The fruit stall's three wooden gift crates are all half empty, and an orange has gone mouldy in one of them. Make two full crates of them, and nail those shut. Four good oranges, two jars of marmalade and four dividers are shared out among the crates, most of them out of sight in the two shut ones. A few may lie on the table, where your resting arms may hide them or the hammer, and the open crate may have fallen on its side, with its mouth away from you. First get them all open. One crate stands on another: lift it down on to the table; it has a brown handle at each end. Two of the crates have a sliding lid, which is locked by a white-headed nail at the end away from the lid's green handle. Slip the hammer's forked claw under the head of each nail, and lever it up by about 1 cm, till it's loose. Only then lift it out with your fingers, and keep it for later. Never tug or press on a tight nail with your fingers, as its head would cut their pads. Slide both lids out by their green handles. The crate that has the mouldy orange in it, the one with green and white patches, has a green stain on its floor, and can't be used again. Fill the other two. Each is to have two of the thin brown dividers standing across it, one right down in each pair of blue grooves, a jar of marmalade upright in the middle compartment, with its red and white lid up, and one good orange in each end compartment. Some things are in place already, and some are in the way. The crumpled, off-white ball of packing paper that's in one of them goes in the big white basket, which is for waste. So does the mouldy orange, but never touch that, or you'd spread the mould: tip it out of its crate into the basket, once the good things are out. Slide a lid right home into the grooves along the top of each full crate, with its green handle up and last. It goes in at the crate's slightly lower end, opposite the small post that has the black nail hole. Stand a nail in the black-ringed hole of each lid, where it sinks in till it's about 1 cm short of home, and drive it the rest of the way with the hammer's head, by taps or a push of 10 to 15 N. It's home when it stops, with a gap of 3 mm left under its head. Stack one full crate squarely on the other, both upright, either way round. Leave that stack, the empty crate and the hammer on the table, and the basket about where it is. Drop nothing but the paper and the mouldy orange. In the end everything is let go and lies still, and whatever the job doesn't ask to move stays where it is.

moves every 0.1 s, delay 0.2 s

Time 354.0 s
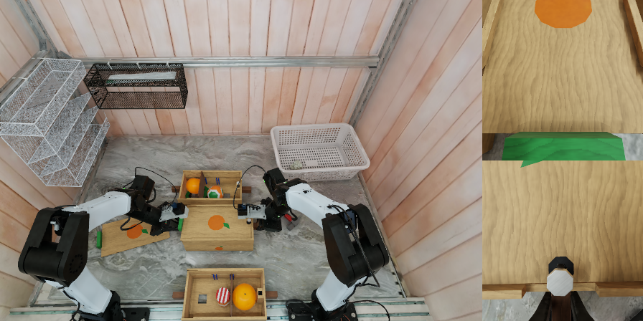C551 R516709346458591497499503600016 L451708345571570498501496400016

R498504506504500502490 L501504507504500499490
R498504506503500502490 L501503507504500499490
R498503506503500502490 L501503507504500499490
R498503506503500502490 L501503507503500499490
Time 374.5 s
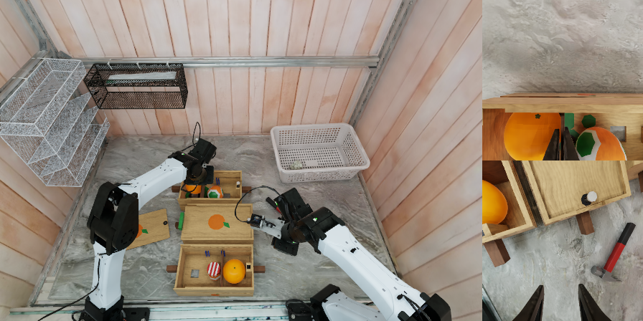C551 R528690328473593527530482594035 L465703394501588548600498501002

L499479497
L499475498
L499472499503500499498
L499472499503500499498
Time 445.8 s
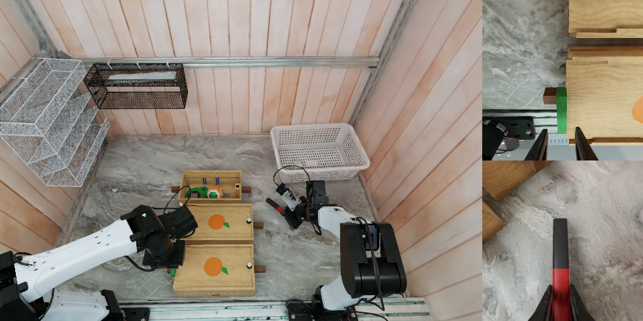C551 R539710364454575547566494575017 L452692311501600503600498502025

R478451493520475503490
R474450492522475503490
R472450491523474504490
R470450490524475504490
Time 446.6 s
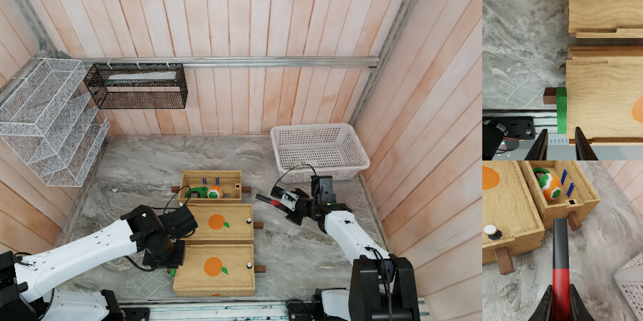C551 R529691358435560546532467589017 L452692311501600503600498502025

R464463482526476504490
R464465482527476505490
R464466483527476505490
R465468483528477506490
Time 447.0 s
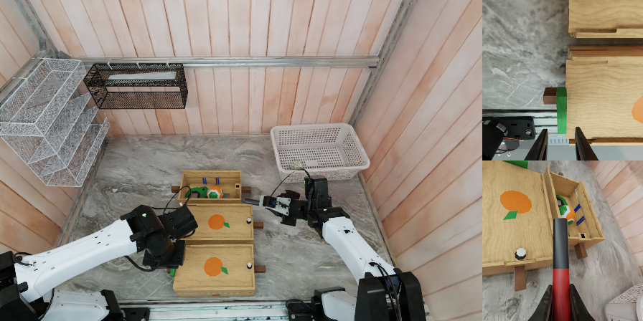C551 R520685353425552542514451586017 L452692311501600503600498502025

R465469482529477506490
R467471482530478506490
R468471483530478507490
R470473484531478507490
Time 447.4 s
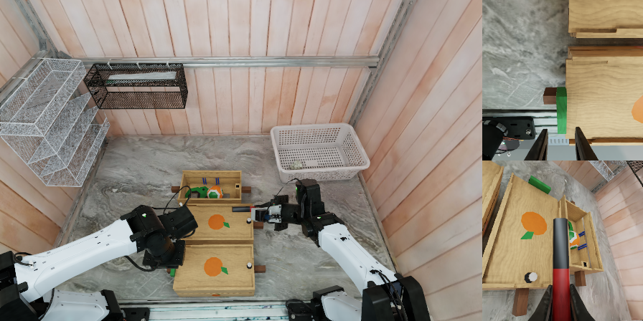C551 R510683348417544535498436577017 L452692311501600503600498502025

R471474484531478508490
R473478484531478508490
R475482485531478508490
R478488487530478508490
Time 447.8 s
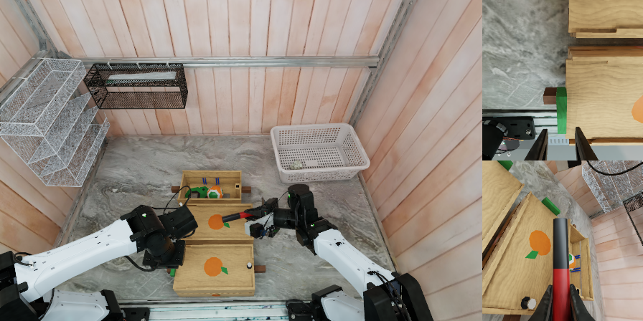C551 R503681343410535527487421560017 L452692311501600503600498502025

R481490489528480508490
R485487491524483508490
R488486492523485508490
R490485493521486508490
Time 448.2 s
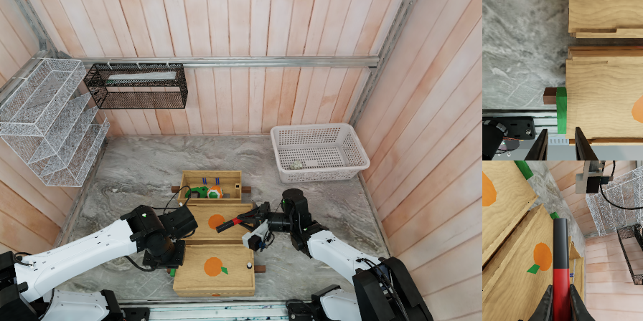C551 R498685341406529518481412543017 L452692311501600503600498502025

R492489493519487507490
R493490493518487507490
R494489494516489506490
R494489495514490506490
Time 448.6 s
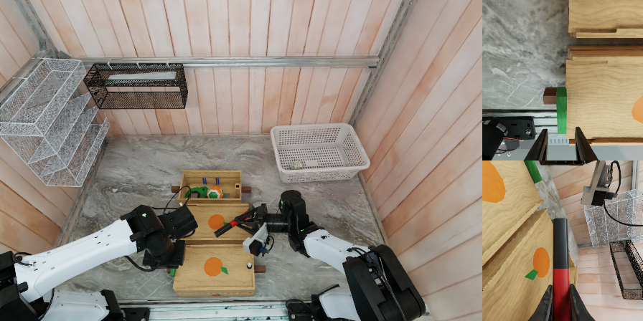C551 R497686340404524513481407531017 L452692311501600503600498502025

R495490495512491506490
R496490495510493505490
R497489495508494505490
R497487495508495504490
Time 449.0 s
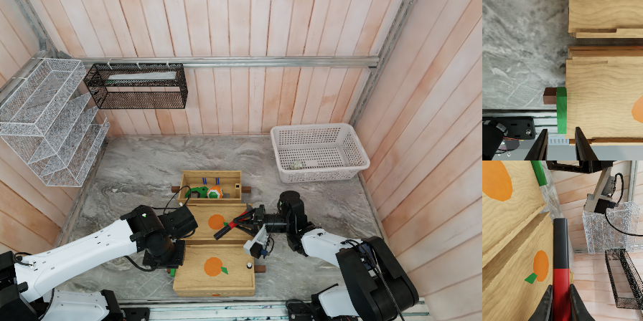C551 R496688340403522510481405524017 L452692311501600503600498502025

R497487496507495504490
R498487496506495504490
R498487496506495504490
R498489497505496504490
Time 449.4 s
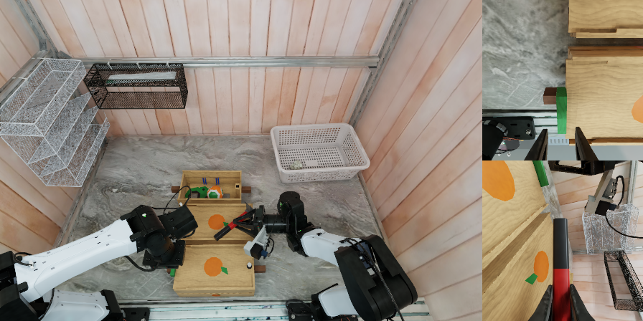C551 R495687340403521509481404522017 L452692311501600503600498502025

R498491498504497503490
R499493499503498502490
R499496500
R500498501
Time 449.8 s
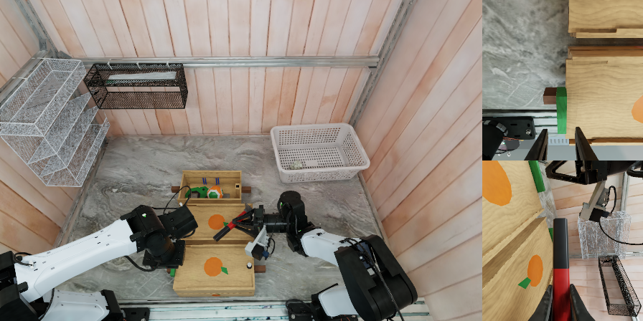C551 R495685339402518506483403518017 L452692311501600503600498502025

R500498501
R500499502
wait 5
R501514500
R502529499500499499490
R503541497
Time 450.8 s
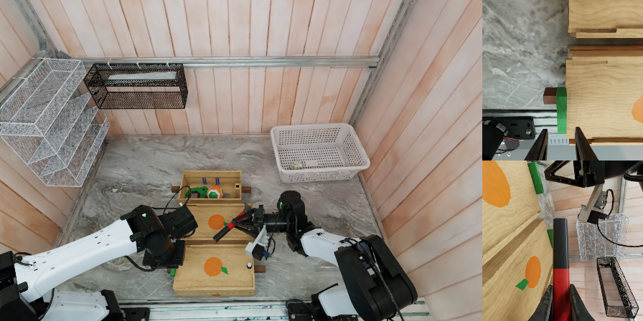C551 R495684339402517506484403516017 L452692311501600503600498502025

R504535495
R504519495
R504492496497500499490
R503471496496500499490
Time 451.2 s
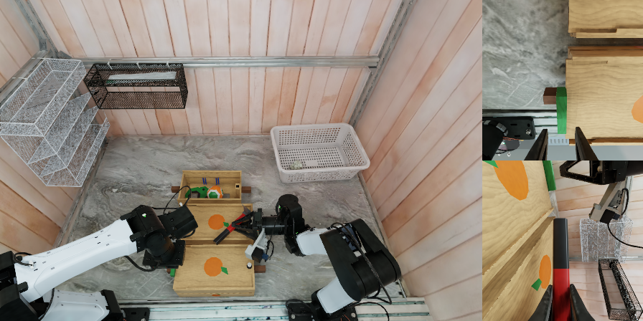C551 R494691339401517504484402513017 L452692311501600503600498502025

R502473497496500499490
R501483498496500499490
R502516496492500497490
R503531495490500496490
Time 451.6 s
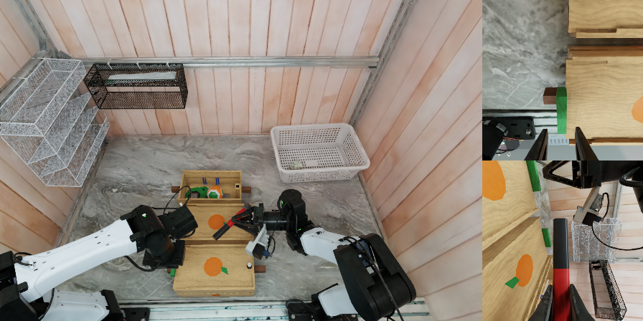C551 R494680340401514505486401508017 L452692311501600503600498502025

R503533495492500497490
R504530495494500498490
R504523495497500499490
R503517496
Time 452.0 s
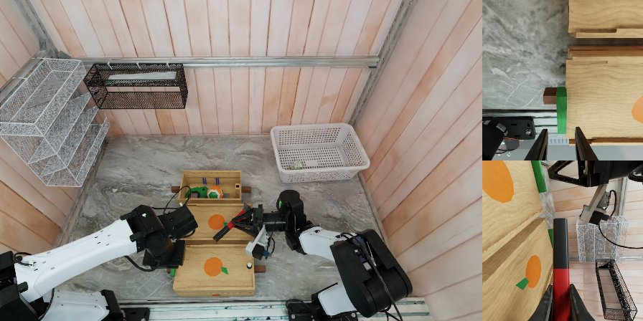C551 R494688339402518504483403515017 L452692311501600503600498502025

R503516496
R503516496
R504518495
R504516495
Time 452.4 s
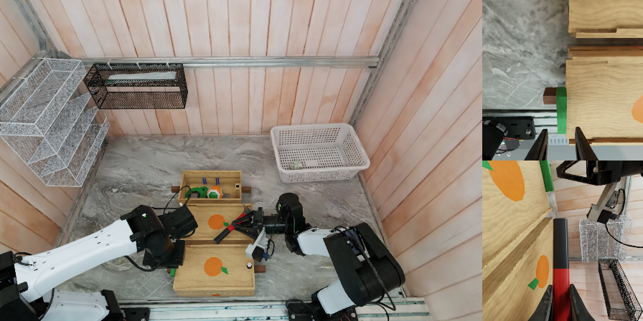C551 R494690339402517504483402514017 L452692311501600503600498502025

R504514495
R504513495496501499490
R504513495495501499490
R504513495495501498490
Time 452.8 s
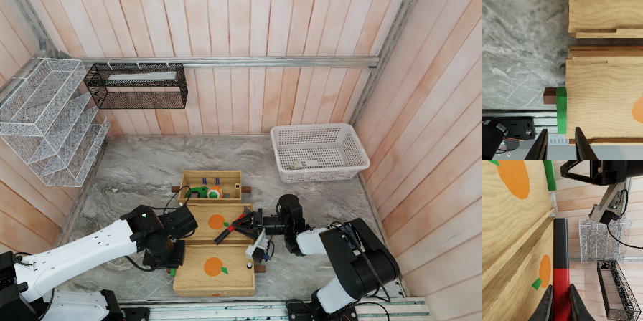C551 R494691339401516504484402512017 L452692311501600503600498502025

R504513495495501498490
R503513495494501498490
R503513496494501498490
R503512496493501498490
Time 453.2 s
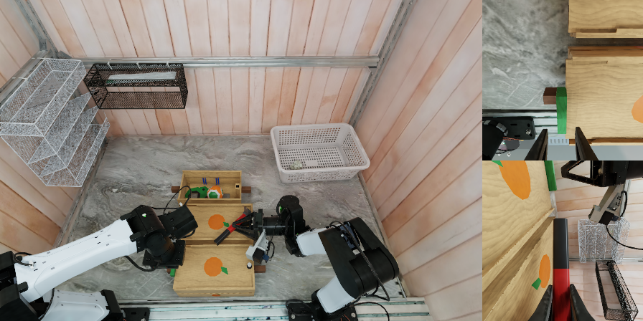C551 R495691339401515504485402510017 L452692311501600503600498502025

R502511497493501497490
R502510497493501497490
R502510497493501497490
R501508498494501498490
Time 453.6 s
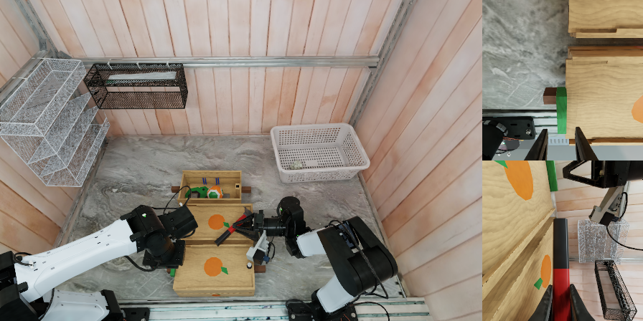C551 R495692339401515504485402510017 L452692311501600503600498502025

R501508498494501498490
R501508498494501498490
R501508498494500498490
R501508498494500498490
R501508498494500498490
R501508498494501498490
R501508498494501498490
R501508498494501498490
R501508498494501498490
R502496496491501497490 L497485498499500501500
R502484495489501496490 L495470496498500503500
R501470494489500496490 L497461498498500502500
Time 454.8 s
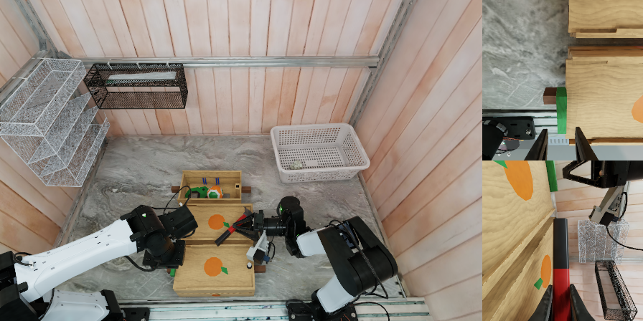C551 R495692339401516504485402511017 L452692311501600503600499502025

R499458496494498498490 L497463498498500502500
R497447499502496500490 L494478496497500503500
R495433501511494504490 L494490495497500504500
R494431503517493506490 L495498496497500504500
